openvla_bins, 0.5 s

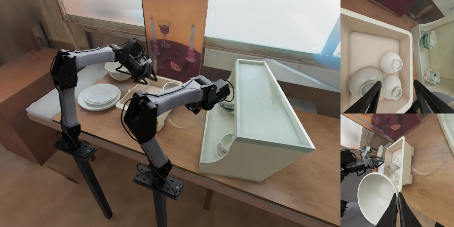R 60 -61 935, -38 -12 92, 64 68 36, 6. L -105 -173 1142, 62 47 63, 76 -15 -64, 70. Camera 850, -1 -73 -68

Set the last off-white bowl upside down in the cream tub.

100 99 154 134 93 162 0 113 117 118 105 155 95 195
